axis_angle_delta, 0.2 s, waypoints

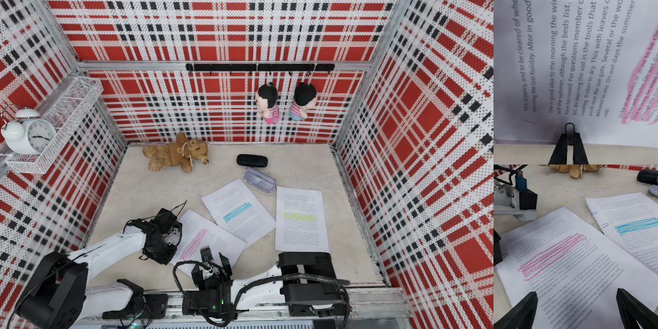R 126 65 76, 83 29 -48, 34 -94 0, 79. L 156 237 15, -1 0 -100, -41 -91 0, 7. Camera -112 -52 899, 63 -2 -78, -2 -100 1

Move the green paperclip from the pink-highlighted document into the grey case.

right gripper: 7.8
left position: 0.6 1.0 0.5; rotation: 0.01 -0.06 -1.00 7.8; gripper: 0.0
